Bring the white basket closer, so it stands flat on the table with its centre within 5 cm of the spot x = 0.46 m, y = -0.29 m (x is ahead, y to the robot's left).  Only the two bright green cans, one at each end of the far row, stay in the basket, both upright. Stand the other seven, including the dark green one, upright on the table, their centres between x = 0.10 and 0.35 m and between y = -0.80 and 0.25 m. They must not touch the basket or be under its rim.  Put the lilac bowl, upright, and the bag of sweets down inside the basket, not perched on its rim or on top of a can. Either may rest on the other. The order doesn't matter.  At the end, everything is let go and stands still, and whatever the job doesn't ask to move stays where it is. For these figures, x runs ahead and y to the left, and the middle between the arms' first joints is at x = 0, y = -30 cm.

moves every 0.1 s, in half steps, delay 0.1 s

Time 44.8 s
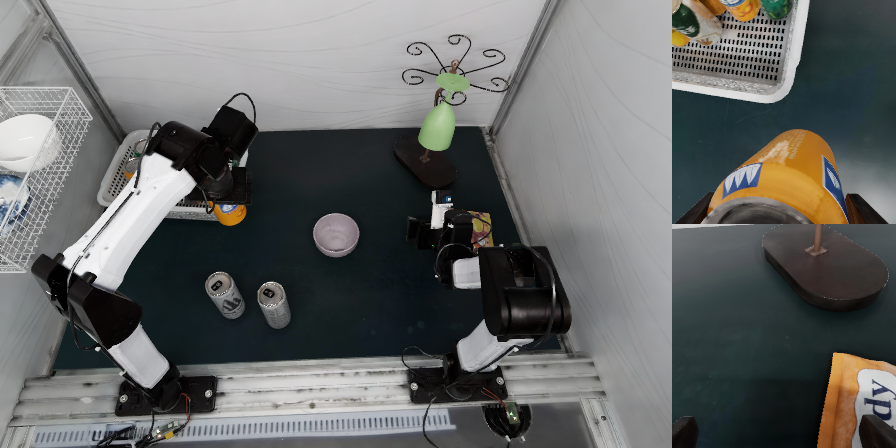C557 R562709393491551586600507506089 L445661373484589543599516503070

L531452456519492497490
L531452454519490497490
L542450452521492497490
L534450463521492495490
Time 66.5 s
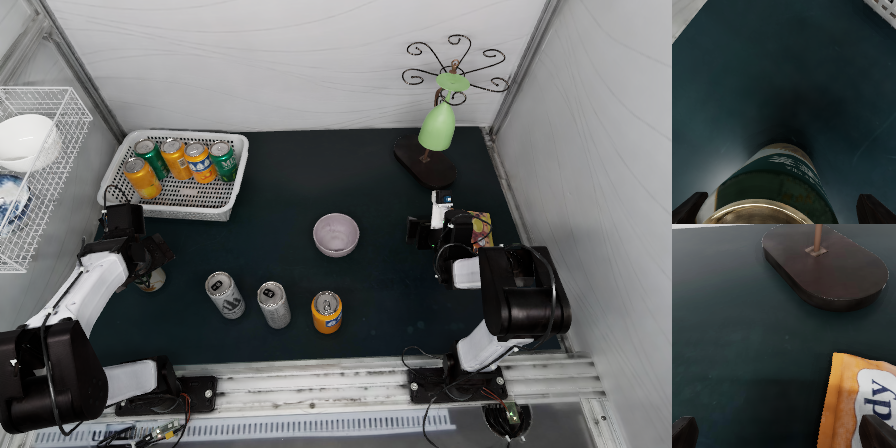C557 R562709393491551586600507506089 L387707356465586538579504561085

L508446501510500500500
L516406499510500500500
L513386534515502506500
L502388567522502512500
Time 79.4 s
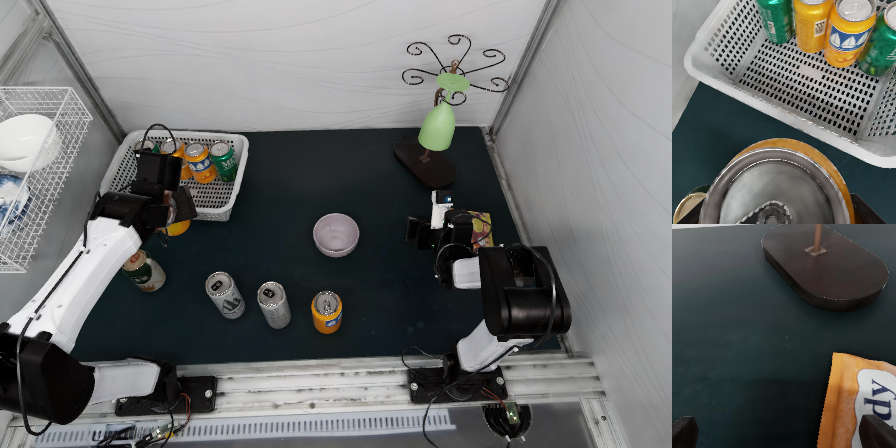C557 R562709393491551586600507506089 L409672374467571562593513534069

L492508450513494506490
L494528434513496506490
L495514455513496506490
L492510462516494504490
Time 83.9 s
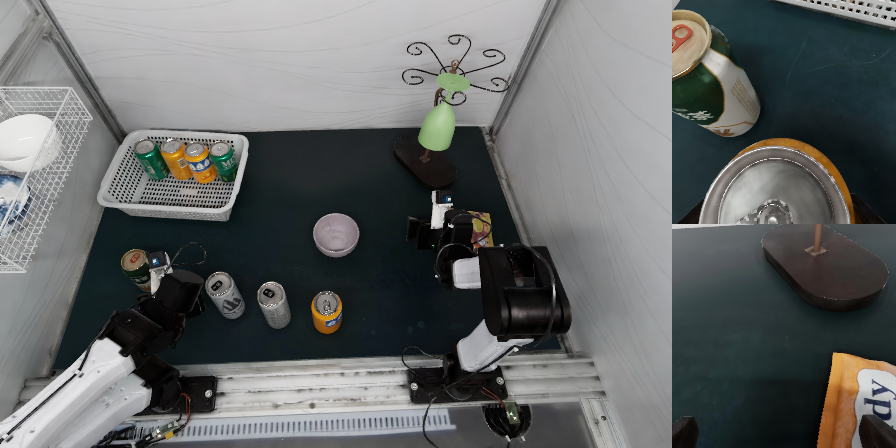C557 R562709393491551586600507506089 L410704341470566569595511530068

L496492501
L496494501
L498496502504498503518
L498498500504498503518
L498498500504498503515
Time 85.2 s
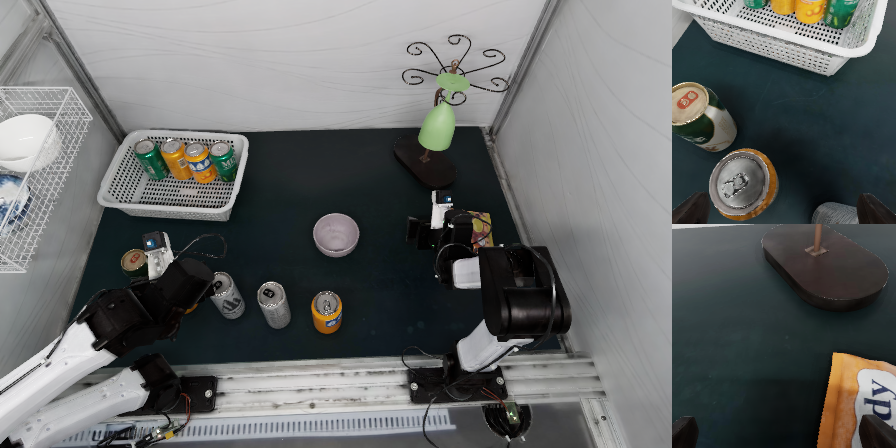C557 R562709393491551586600507506089 L422680342478562575597503525085

L524500500475510506500
L538504506475514502500
L548514514475516502500
L567508525478518499500
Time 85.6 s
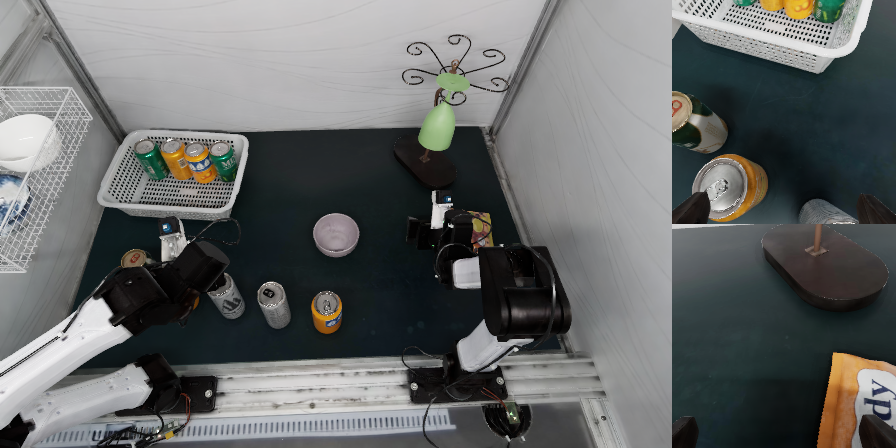C557 R562709393491551586600507506089 L428678346480566572597506522085

L554508517482514497500
L558514517482516497500
L562512520483518495500
L576510530481520495500
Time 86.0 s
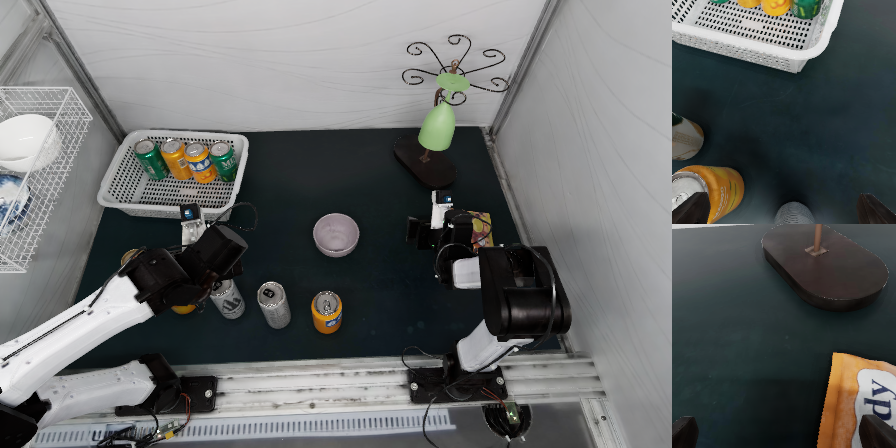C557 R562709393491551586600507506089 L437678352483569570598505518085

L560514519482518497500
L562518518480518497500
L566522520480520497500
L581524529480522497500
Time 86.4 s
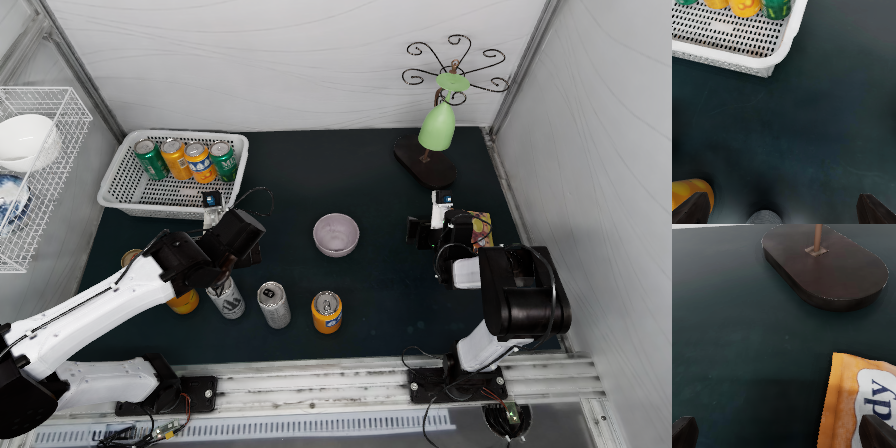C557 R562709393491551586600507506089 L446678359489572569599503513085

L560524515482520497500
L560530515480520497500
L564532518481520495500
L579538528481522495500
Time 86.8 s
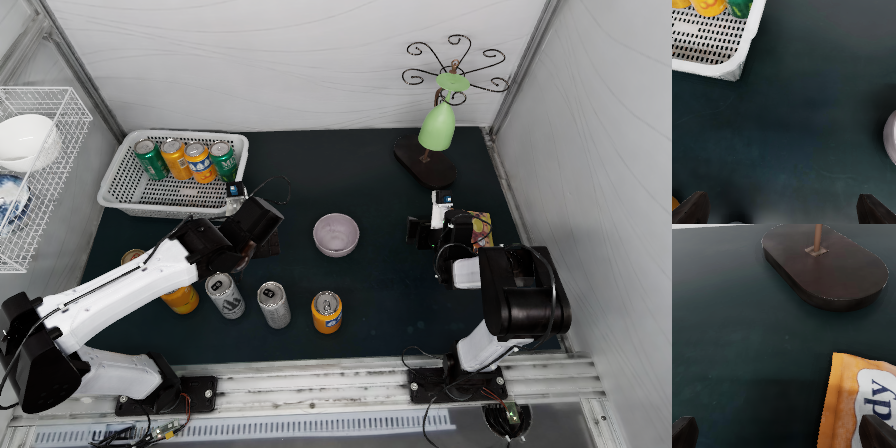C557 R562709393491551586600507506089 L456680365495574567600501506085

L558536517480518497500
L556540515480520497500
L560542517483520495500
L573550526481522495500
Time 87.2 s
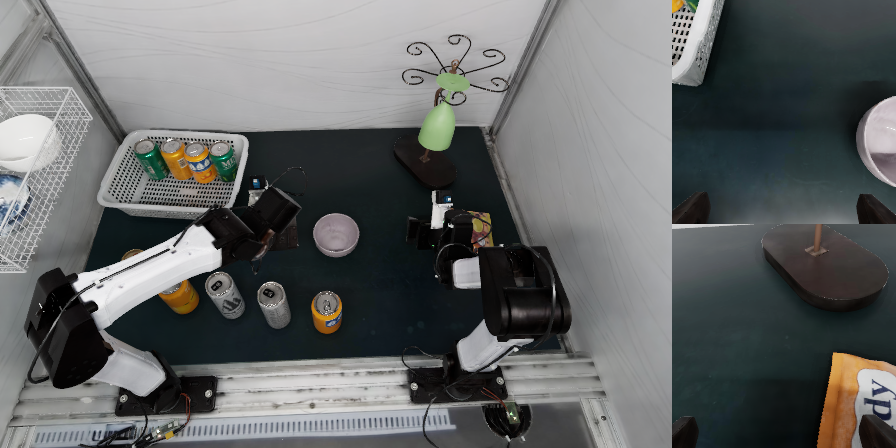C557 R562709393491551586600507506089 L464684370500576565600499501085

L556544515482518497500
L556544517483520495500
L558542517483520495500
L563546522483520495500
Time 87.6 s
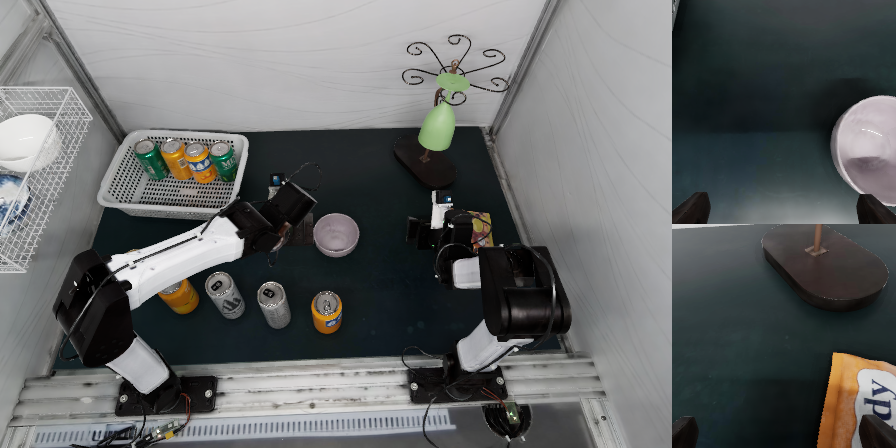C557 R562709393491551586600507506089 L474690375507578562600496494085

L556548517482518497500
L543544509482518497500
L536536504482516497500
L530532503484514498500
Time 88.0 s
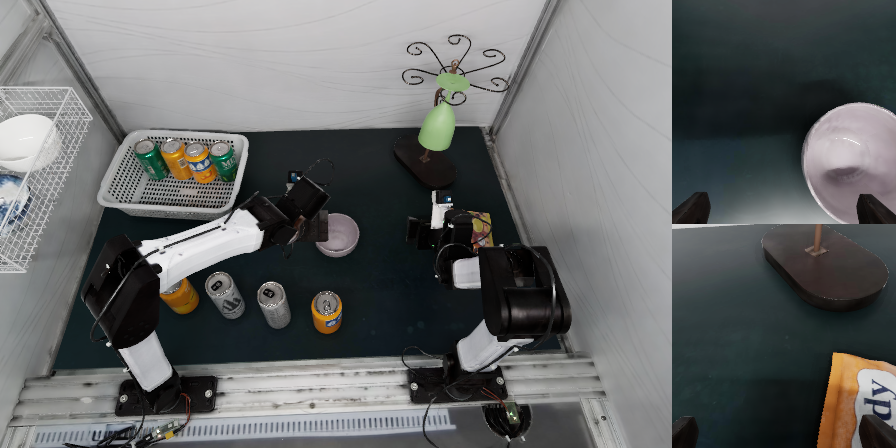C557 R562709393491551586600507506089 L481694379511580560599494489085

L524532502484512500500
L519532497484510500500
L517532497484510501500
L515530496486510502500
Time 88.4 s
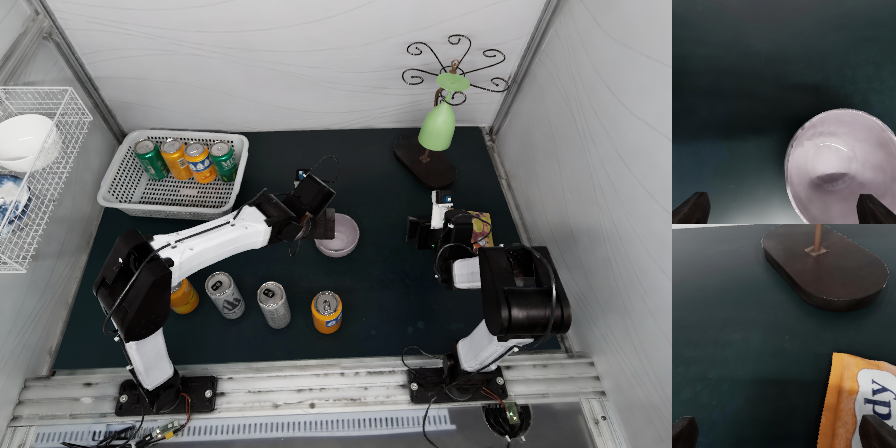C557 R562709393491551586600507506089 L485696381514580558599492487085

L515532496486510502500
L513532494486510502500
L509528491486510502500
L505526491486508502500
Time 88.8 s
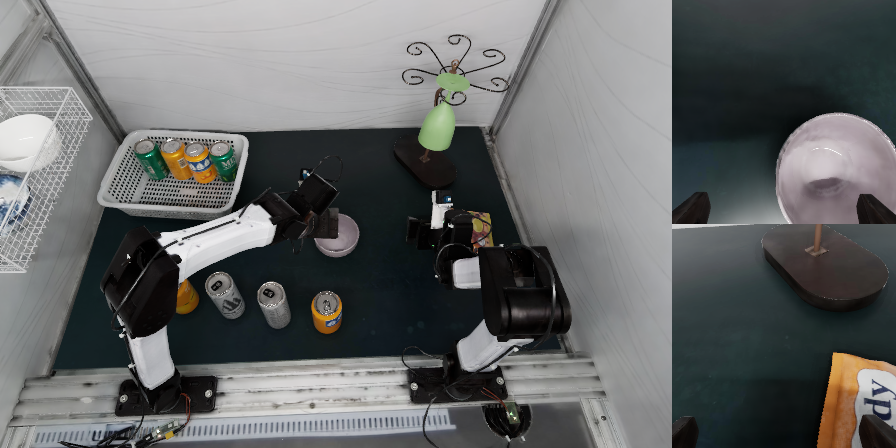C557 R562709393491551586600507506089 L487697383515580558599492485085

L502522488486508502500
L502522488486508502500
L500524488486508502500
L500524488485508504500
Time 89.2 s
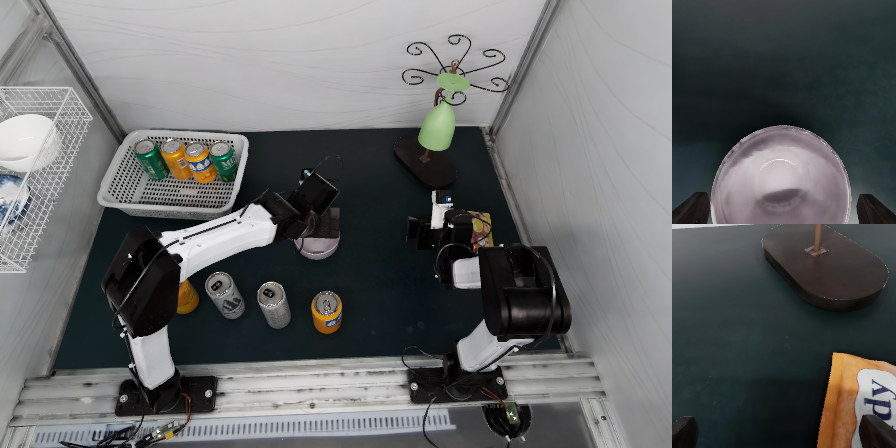C557 R562709393491551586600507506089 L488697383516580557598491485085

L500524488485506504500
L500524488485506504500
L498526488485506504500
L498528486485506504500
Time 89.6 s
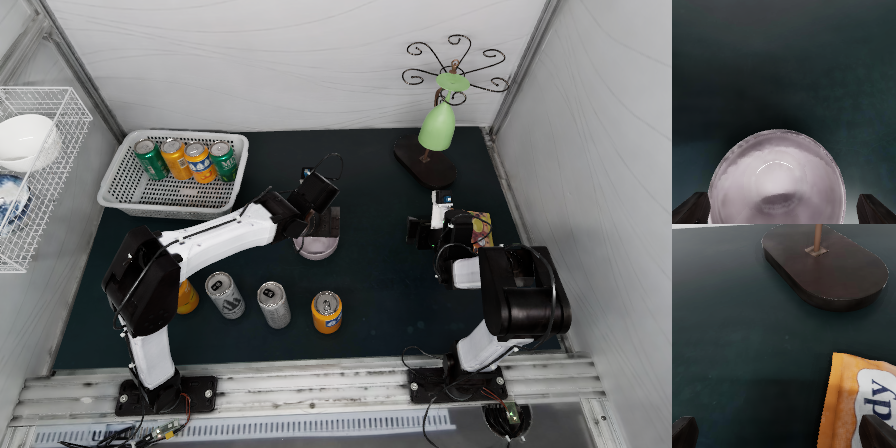C557 R562709393491551586600507506089 L488697383516580558598491485085

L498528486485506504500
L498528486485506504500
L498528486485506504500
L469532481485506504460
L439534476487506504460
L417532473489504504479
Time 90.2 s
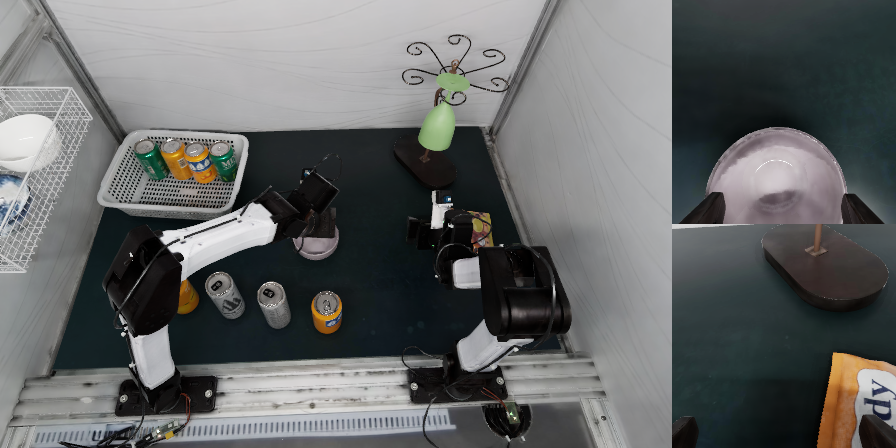C557 R562709393491551586600507506089 L487699383516582555598491484057

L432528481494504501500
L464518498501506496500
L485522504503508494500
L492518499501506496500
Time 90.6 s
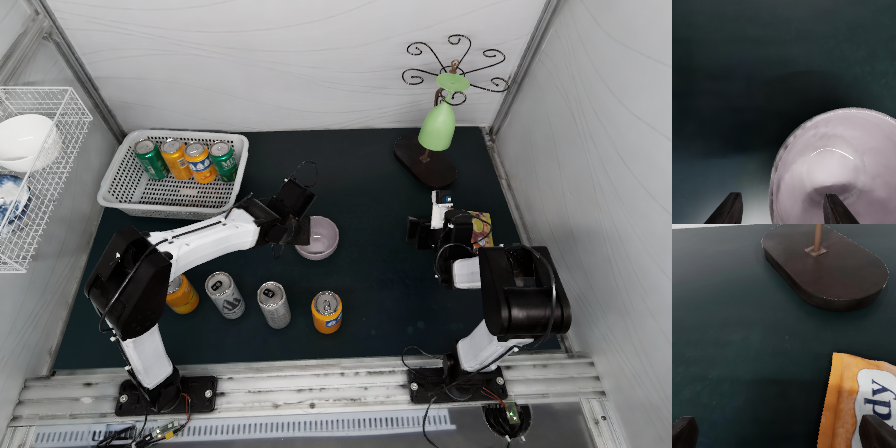C557 R562709393491551586600507506089 L475706382514584552599493485046

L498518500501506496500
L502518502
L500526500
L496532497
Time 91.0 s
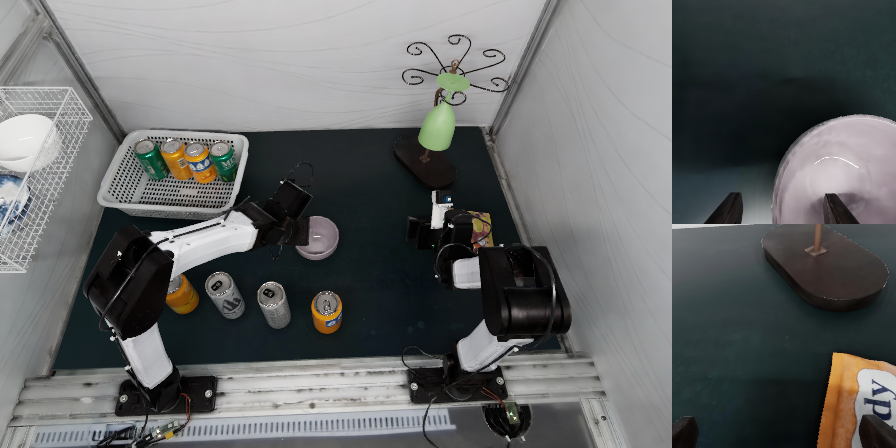C557 R562709393491551586600507506089 L475707383516583554598491484046

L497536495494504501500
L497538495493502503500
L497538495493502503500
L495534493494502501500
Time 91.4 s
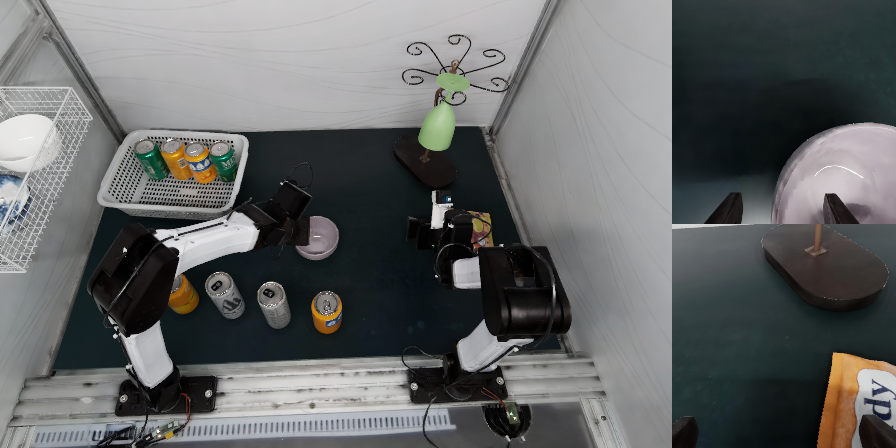C557 R562709393491551586600507506089 L476710384517583554598491483046

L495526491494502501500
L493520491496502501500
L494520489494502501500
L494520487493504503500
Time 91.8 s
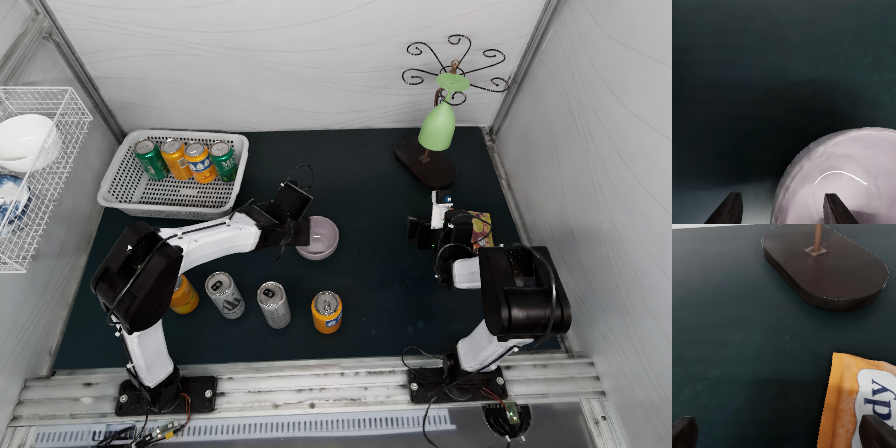C557 R562709393491551586600507506089 L476711385517582554598491484046

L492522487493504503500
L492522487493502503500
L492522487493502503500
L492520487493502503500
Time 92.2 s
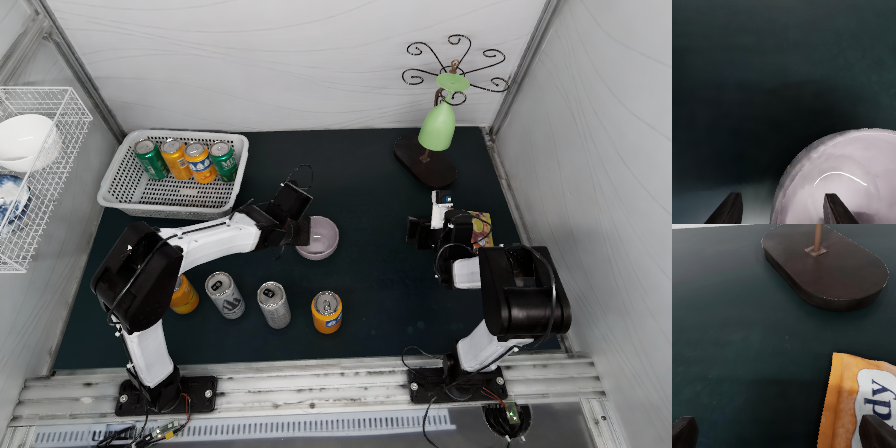C557 R562709393491551586600507506089 L476711385517582555598491483046

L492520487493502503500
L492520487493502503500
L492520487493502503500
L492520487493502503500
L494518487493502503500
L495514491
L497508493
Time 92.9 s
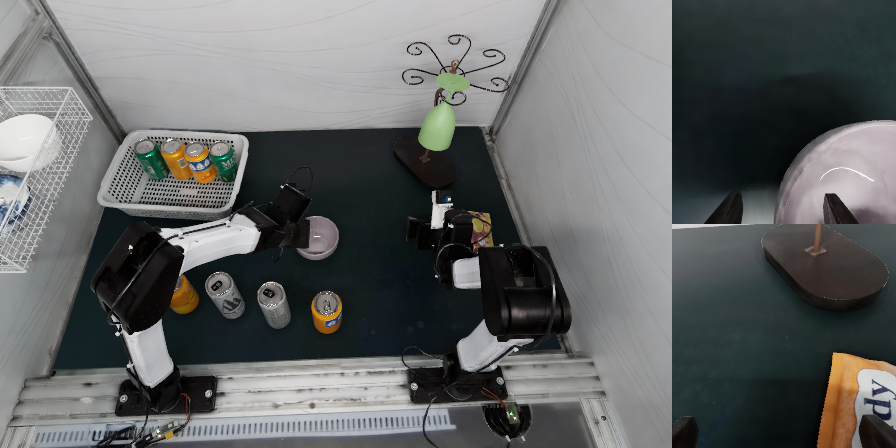C557 R562709393491551586600507506089 L475713384517583553598491483046

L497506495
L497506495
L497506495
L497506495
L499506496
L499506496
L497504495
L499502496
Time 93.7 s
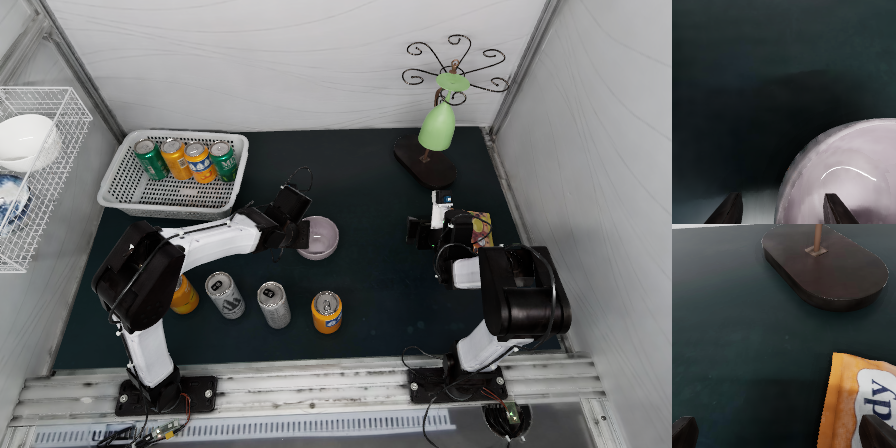C557 R562709393491551586600507506089 L475713384517583553598491483046

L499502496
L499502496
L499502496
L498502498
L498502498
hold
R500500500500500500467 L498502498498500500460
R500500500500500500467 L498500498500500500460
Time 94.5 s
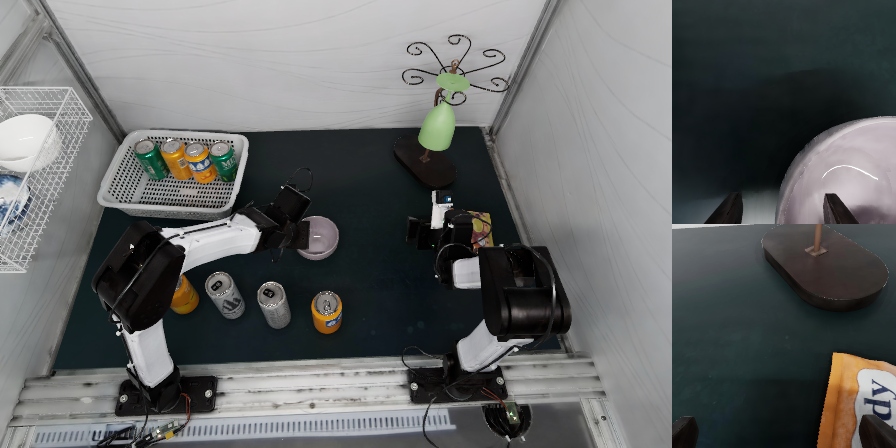C557 R562709393491551586600507506081 L475714383516584552598492483036

R500500500500500500483 L498500498500500500474
L494504499500500502491
L492504499499498504492
L492506497499498504492
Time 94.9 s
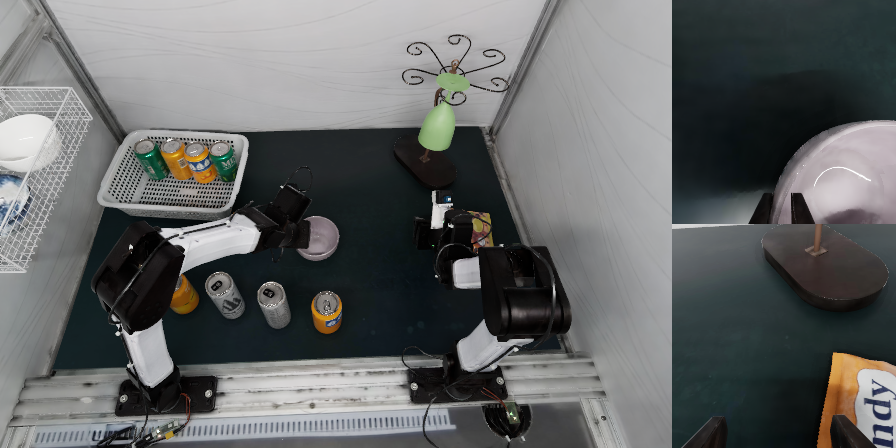C557 R562709393491551586600507506056 L476713384519583552598489482008

L490506496
L490506496
L490506496
L490506496
R470494497497502508500 L484476500
R442488497492504515500 L479446503
R422484496489504519500 L475426504
R419474498488508522500 L451412513499496506493
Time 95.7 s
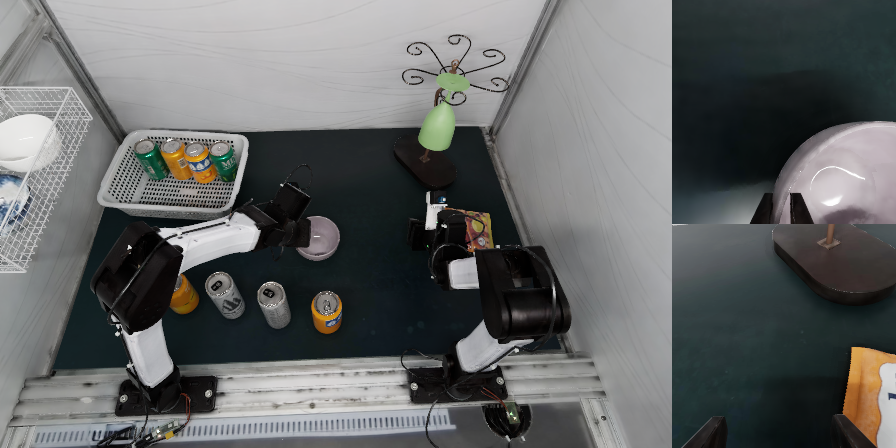C557 R555709392488553584599511507056 L476711384519584551598489481007

R427476499488514524500 L440404523
R428482495484516524500 L440388535509498497494
R448488494487514518500 L464390535513500492494
R448486494485514518500 L468390536516502490494
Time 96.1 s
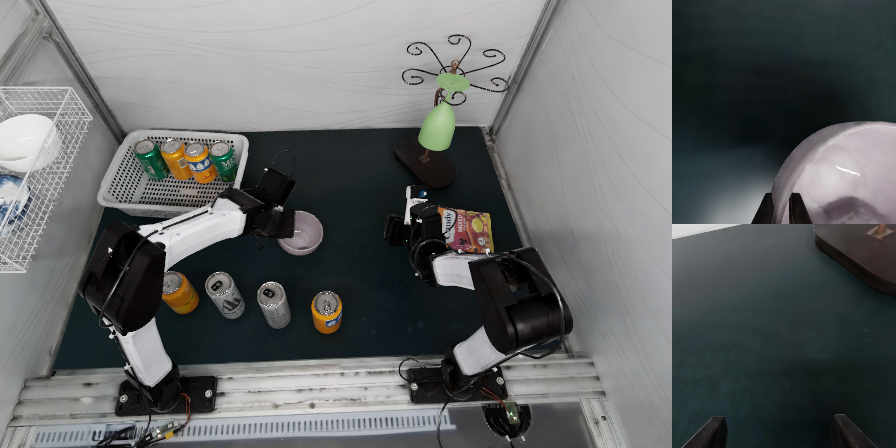C557 R541706392483556581597522506056 L465706385512588546599494485006

R444484493487516520500 L466394535513504492494
R426476495486514522500 L456390538513504492494
R444480497489512519500 L464398535516502490494
R446486498487514518500 L460398534516504490494
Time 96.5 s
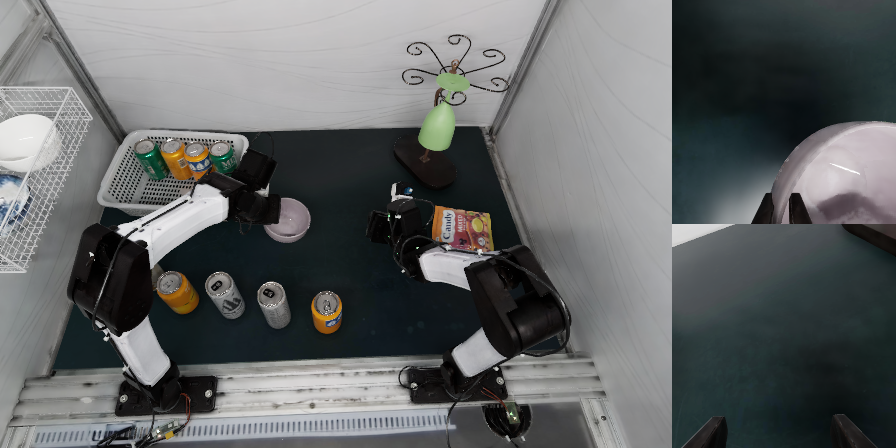C557 R530703391479558579595532501056 L457698390512588546599494486006

R444492495483516518500 L458400534516504490494
R426494493482514522500 L451396541516504490494
R442498493483512516500 L460404536515504492494
R446502494483512516500 L456412536515504492494
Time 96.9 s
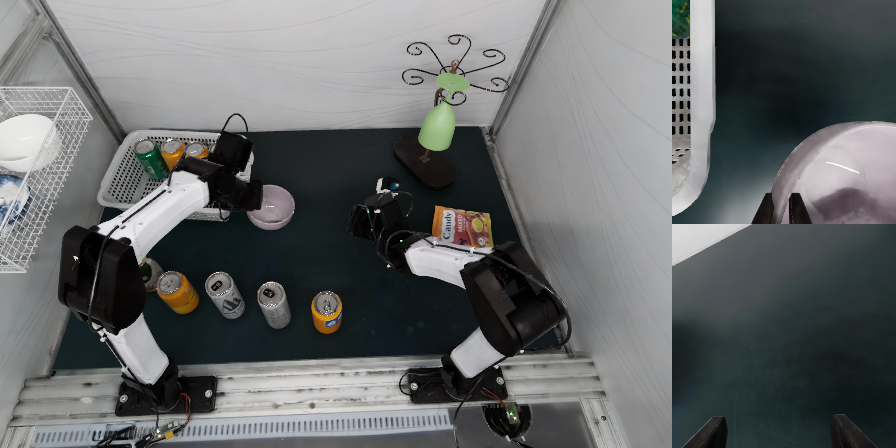C557 R517699391475560576590543496056 L446690395512588547599493488006

R444502493481514515500 L452422535513506492494
R426498493483512518500 L443428540513506494494
R440498493486510514500 L454434537513504494494
R442498493485512516500 L453448541513504494494
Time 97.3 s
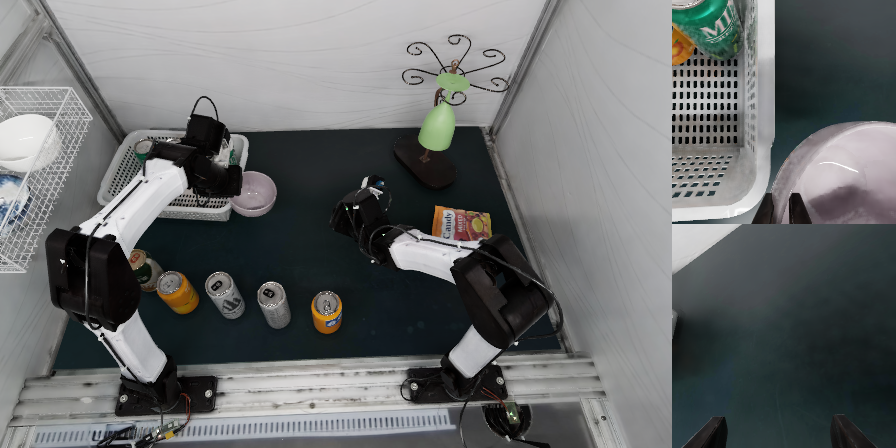C557 R508698390471562573586550491056 L437684399512587548599493488006

R442498495483514516500 L453462541511506496494
R426496495483512518500 L442466546509506495494
R440498493486510514500 L455464542511506496494
R443500491486510514500 L451466545513506494494
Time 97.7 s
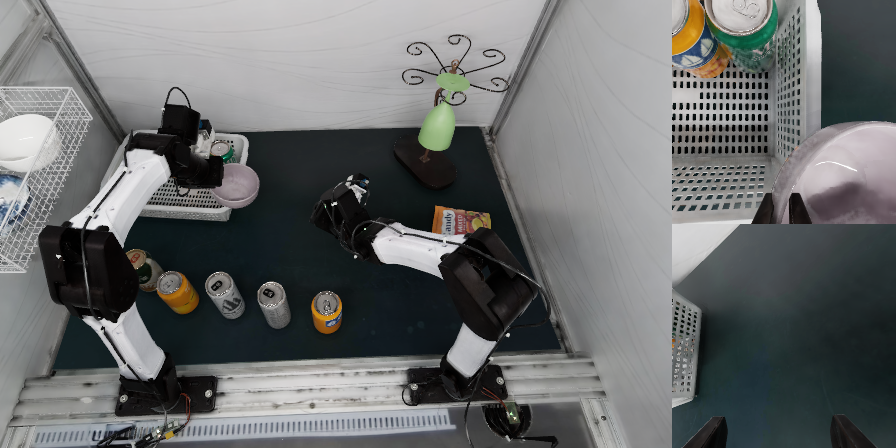C557 R496696390467563570580558485056 L427684404512587547599492489006

R440500493484512514500 L452470545513508494494
R424496494483512516500 L444474550513508494494
R438498492486510512500 L457474544513506496494
R440500493486510514500 L459492540513504496494
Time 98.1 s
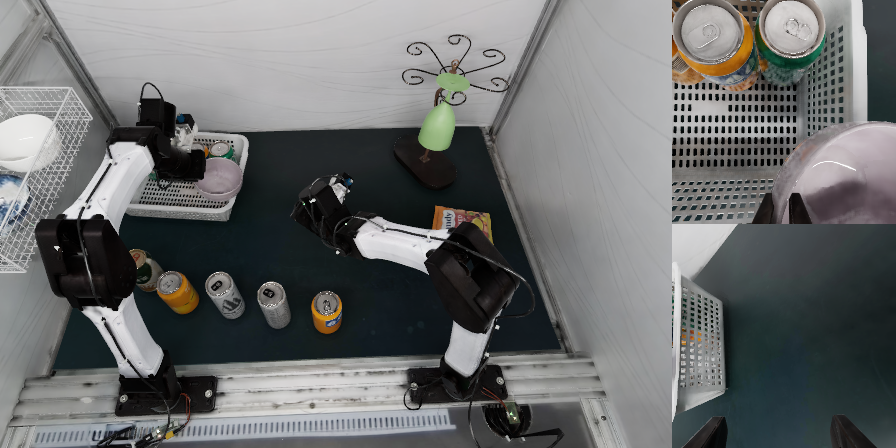C557 R483693389462564567573566479056 L414685409513587547599492489006

R440502493484512514500 L466506539513506496494
R424498494481512517500 L463518545515506494494
R441500491486510512500 L477510543515506494494
R441500489486510512500 L482516536515504496494
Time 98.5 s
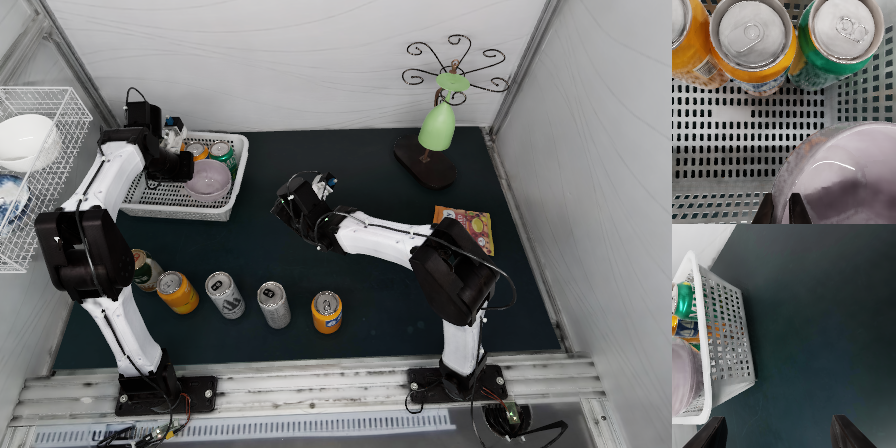C557 R471691388457564564565571472056 L407692412513588546599491489006

R439504490484510512500 L495520532517504497494
R420502492483510516500 L499528530517506497494
R439504490486508512500 L501516531515506496494
R441506489484508512500 L503512533517504497494
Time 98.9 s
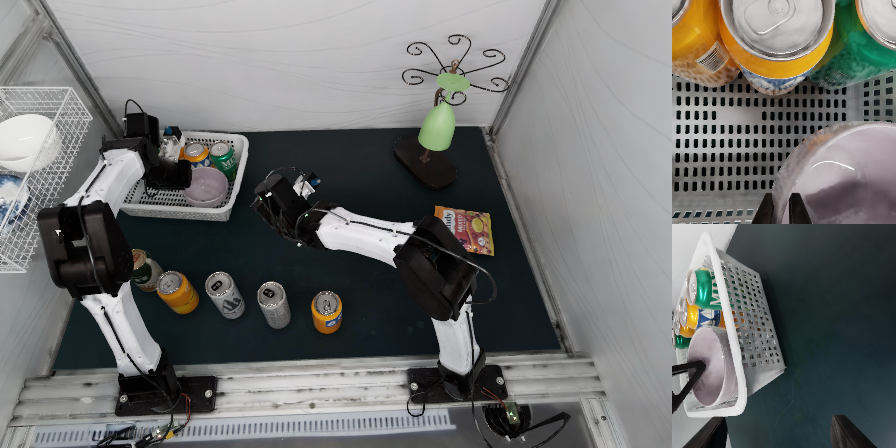C557 R462689388454563562558575467056 L405699412513588546599491488006

R441506491484508512500 L501510533519502497494
R431502491484508514500 L502514529517502497494
R435508486484506512500 L502512529515502496494
R448510484487504508500 L503508531517502497494
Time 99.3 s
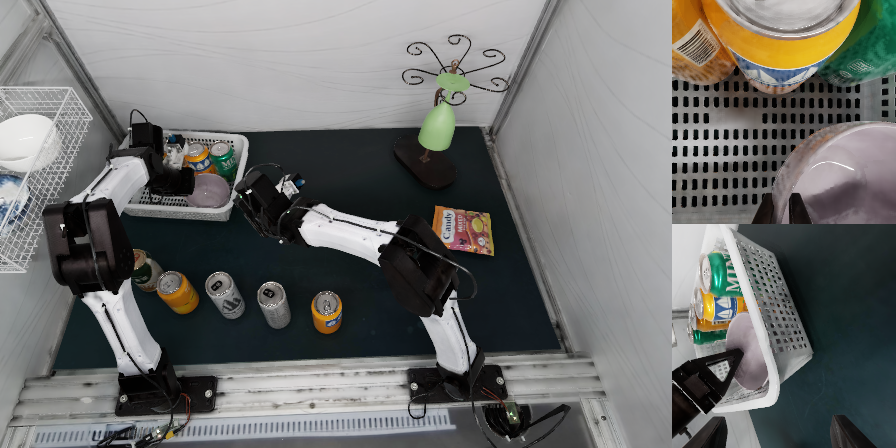C557 R450687388449562560548578461056 L404707413513588546599491488006

R459514488487504506500 L504504529517502495494
R467516489490504502500 L506500525515502494494
R471516489490502502500 L504498525515502496494
R474516488492502501500 L505502521512502498494
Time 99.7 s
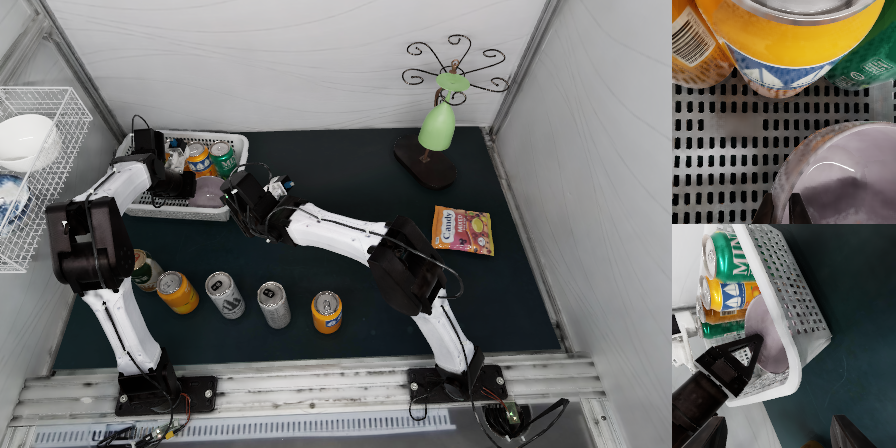C557 R444686387447561559543579457056 L404709414514586549599491488006

R476516488492500499500 L505506517509502497494
R477516490492500499500 L504510513506502499494
R477516490492500499500 L502516510
R479518489494500499500 L503518509
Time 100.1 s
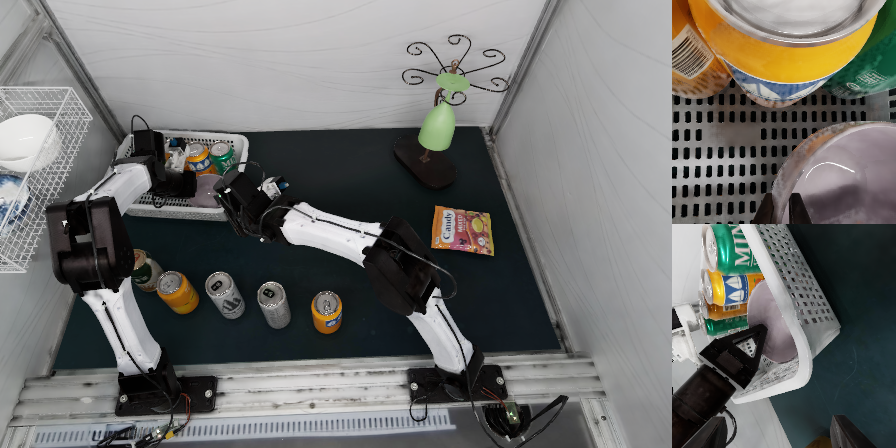C557 R441685387446561558540579455056 L405709415516585551599490487006

R483520489494500497500 L501518506
R490522488495500495500 L501518504
R491520491497498495500 L502518502
R493518491497498495500 L500518502
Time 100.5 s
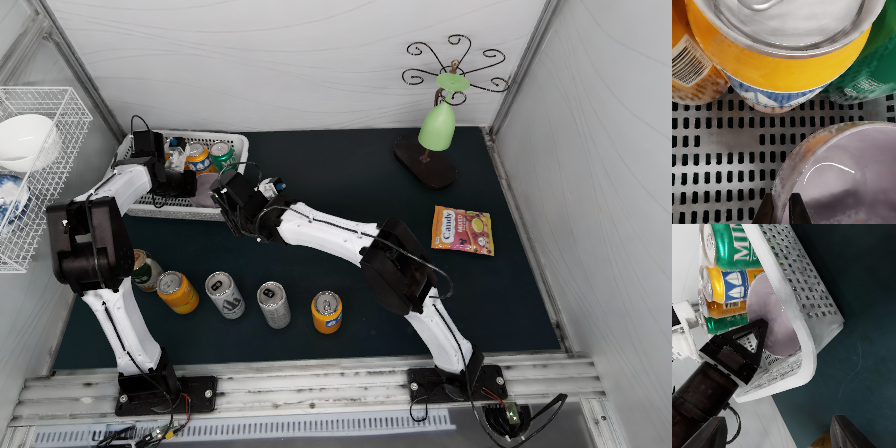C557 R440685387446561558539579453056 L405709416516584552598490486006

R493518491497498495500 L500518502
R493518491497498495500 L500518502
R495518493497498495500 L500518502
R495518493497498493500 L500518502
R495518493497500493500 L500518500
R495518493499500494500 L500518498
R495518493 L498516498
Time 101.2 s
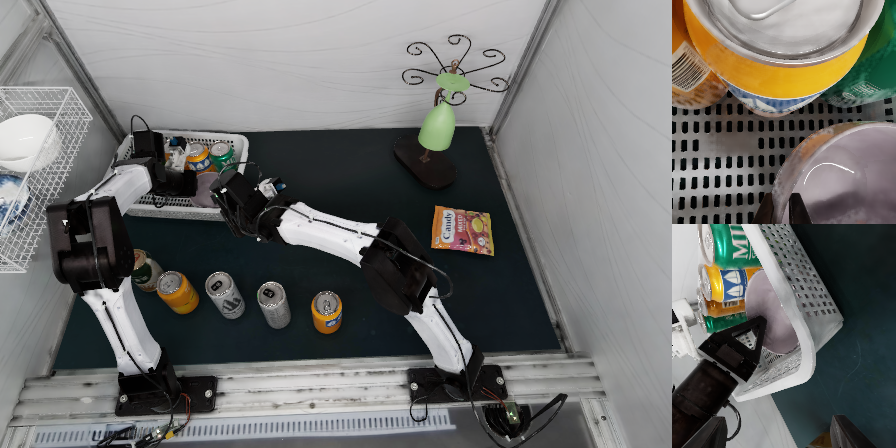C557 R440685386445561557539579453056 L405709417517583553598489485006

R495520493 L499518496
R495518493 L497516495
R485542508500500498500 L498510498496498501528
R474566522504500501500 L498504500496498501528
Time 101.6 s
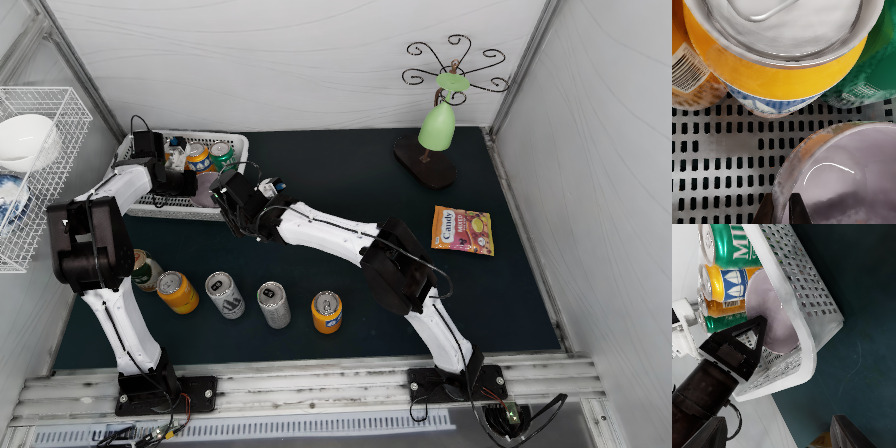C557 R440685386445561557539579453056 L405709417517583553598489486009

R474566522 L500500500498498502521
R473570530504500499500 L502482502
R472558538506500501500 L501470504
R465542543508498503500 L501440504
